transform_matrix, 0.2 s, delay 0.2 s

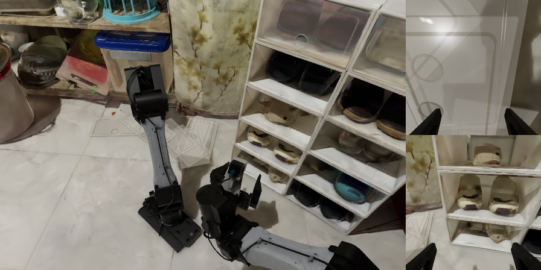R 182 193 178, 96 25 -9, 25 -97 2, 90. L 222 648 24, 1 1 -100, 100 2 1, 77. Camera -196 5 786, 50 45 -74, 67 -74 0
right matrix: 0.085 0.252 0.964 0.182 0.039 -0.968 0.250 0.193 0.996 0.017 -0.092 0.178; gripper: 0.090
left matrix: -0.023 1.000 0.011 0.222 1.000 0.023 0.009 0.648 0.009 0.011 -1.000 0.024; gripper: 0.077

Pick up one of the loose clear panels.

left matrix: -0.025 1.000 0.001 0.220 1.000 0.025 -0.006 0.645 -0.006 0.001 -1.000 0.014; gripper: 0.059
